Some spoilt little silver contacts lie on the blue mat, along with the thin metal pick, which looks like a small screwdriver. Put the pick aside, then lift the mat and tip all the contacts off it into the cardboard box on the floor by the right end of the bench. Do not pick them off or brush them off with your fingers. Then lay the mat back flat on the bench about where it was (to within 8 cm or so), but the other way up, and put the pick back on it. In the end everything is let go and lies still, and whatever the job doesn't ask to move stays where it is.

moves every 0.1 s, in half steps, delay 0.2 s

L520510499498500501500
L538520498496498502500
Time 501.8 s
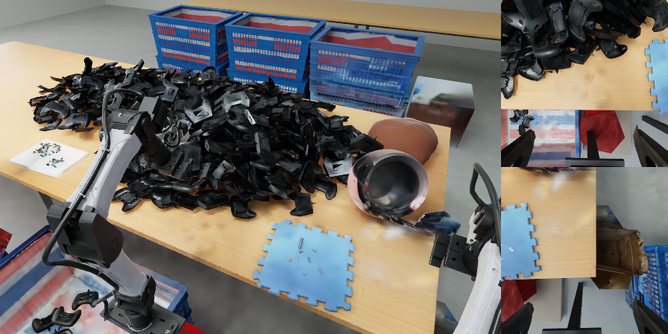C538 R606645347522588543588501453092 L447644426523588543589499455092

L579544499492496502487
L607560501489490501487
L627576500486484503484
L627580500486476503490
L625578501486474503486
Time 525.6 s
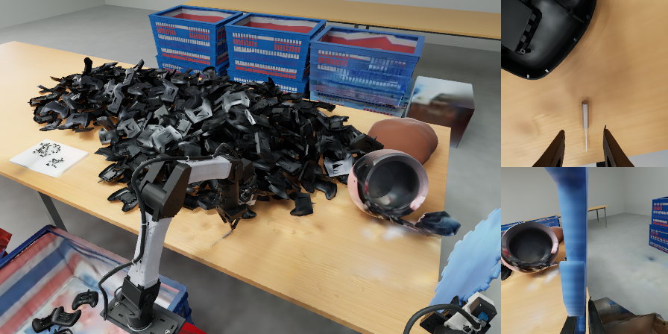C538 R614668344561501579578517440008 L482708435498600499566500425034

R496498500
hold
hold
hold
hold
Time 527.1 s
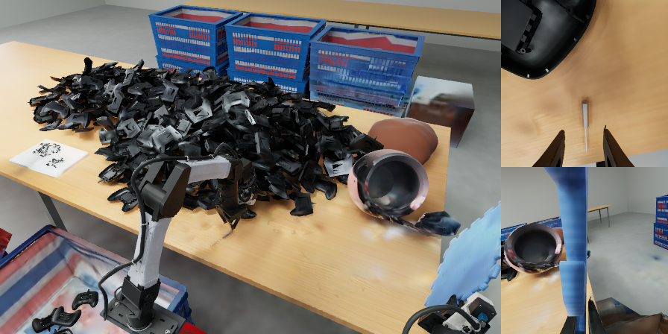C538 R612667346559500581579522443008 L482708435499600499566500425034

R471496561541498564493
R464486560545498567493
R459480558544498569493
R449476557544498569493
R441468559546498568493
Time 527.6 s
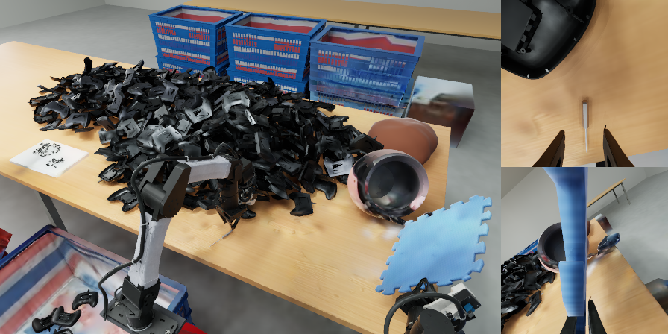C538 R602672359548504587569559459008 L482708435499600499566500425034

R425472559544498569493
R414482555540496574493
R403492548536498571493
R396500542532502569493
R393512533525506559493
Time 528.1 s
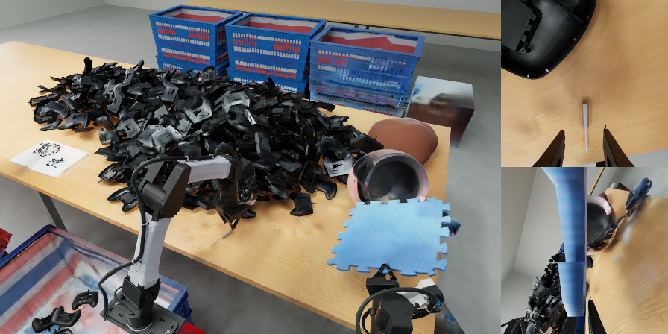C538 R582674371535505593539590480008 L482708435499600499566500425034

R392524524519510553493
R397534515514516543493 L495514496500498500500
R398542509509520534493 L491528491500496500500
R404554499506524524493 L490540494
R408562493506528515493 L494546497
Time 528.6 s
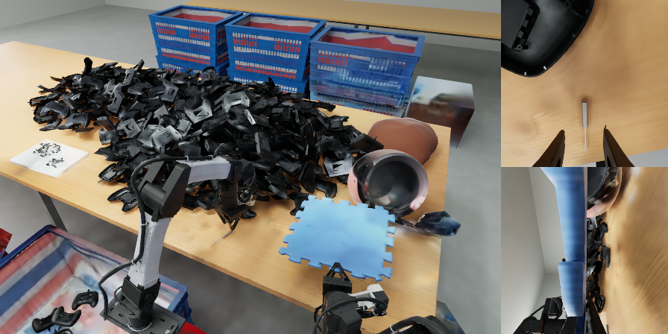C538 R554682377526506596508599492008 L481709434498600498566500425034

R417576485503532510493 L498538501
R426586481501534506493 L500532500
R450580479503532505493 L501522502
R466572480506530506493 L500518500
R486558483507526505493 L500516500
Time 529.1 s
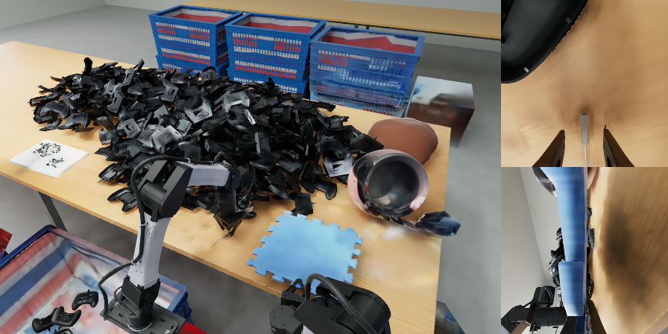C538 R532700375532509594502599490008 L480715434499600499566500425034

R490548485507520505493 L501514502
R496532488505516502493 L501514502
R496520493505512502493 L501514502
R499510494504510500493 L501514502
R499508494503508496493 L501514502
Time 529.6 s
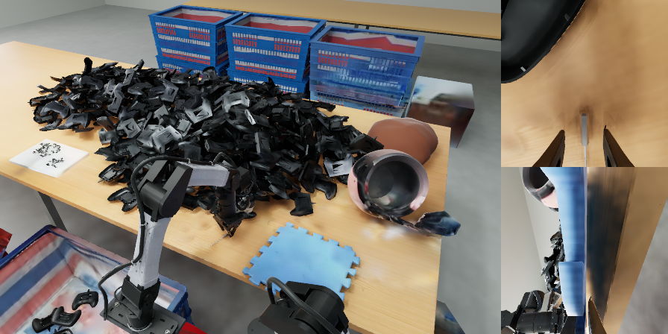C538 R528711373541509591498600491008 L480715433499600499566500425034

R499504494502506495493 L501514502
R497504495502506495493 L500514500
R495502496500506496493 L499514498
R495502496499506494493 L499512498
R495500496500504496493 L499512498
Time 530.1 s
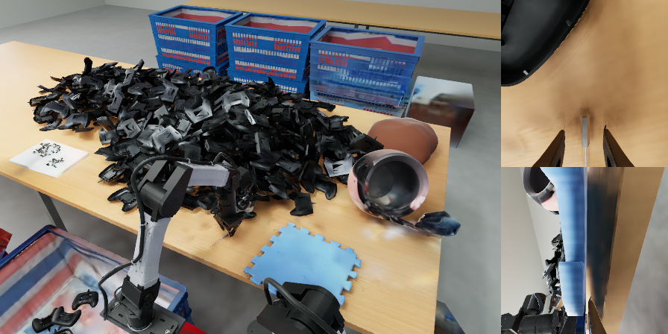C538 R528712373542508590496600493008 L480715434500600500566500425034

R495500496500504496493 L499510498
R495500496500504496493 L499510498
R495500496500504496493 L499510498
R495498496501504493493 L499510498
R495498496501504493493 L499510498
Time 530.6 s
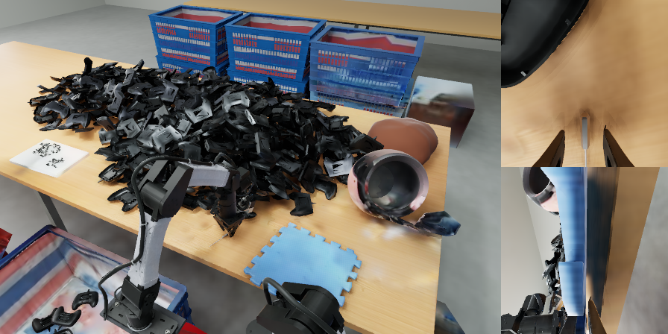C538 R528712373543508590496600493008 L480716434499600499566500425034

R497500495499504494493 L499508498
R497504495498504492493 L500506500
R497502495499504494493 L500506500
R495500496500504496493 L500506500
R495500496500504496493 L500506500
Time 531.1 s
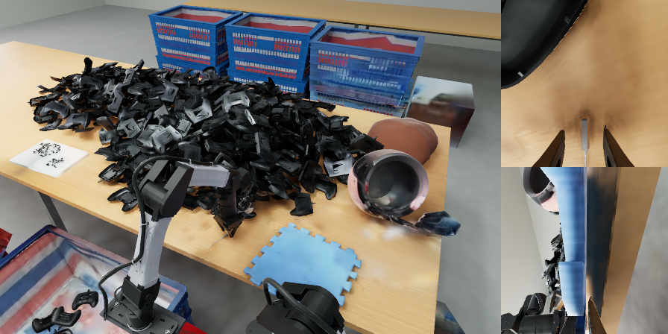C538 R528712373543508590496600493008 L480716434499600499566500425034

R497500495500504496493 L500506500
R495498496499504494493 L500504500
R495498496499504494493 L500506500
R495498496501504493493 L500506500
R495498496502504495493 L500504500
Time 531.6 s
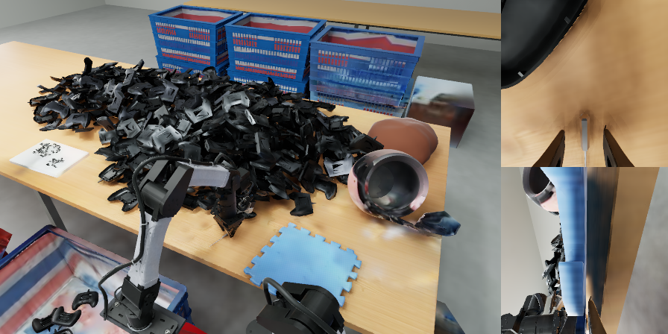C538 R528712373543508590496600493008 L480716434499600499566500425034

R497500495499504494493 L500504500
R497502495498504492493 L500504500
R497500495499504494493 L500506500
R495498496500504496493 L500504500
R495498496500504496493 L500504500
